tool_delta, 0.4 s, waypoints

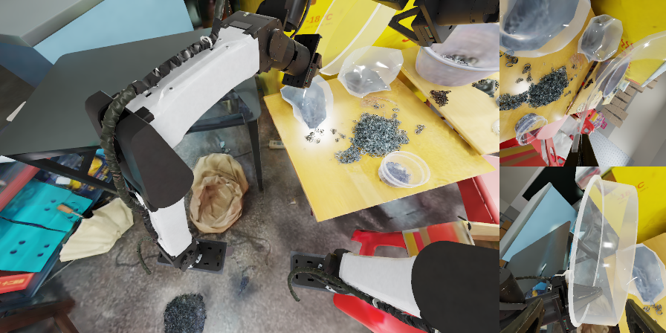R 218 150 363, -41 36 84, 78 61 13, 76. L 145 282 409, 70 58 41, 30 -76 57, 3. Camera 548, -10 89 45, 99 11 0

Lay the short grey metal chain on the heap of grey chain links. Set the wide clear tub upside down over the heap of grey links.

R498510508497500502493 L500501499500500500498
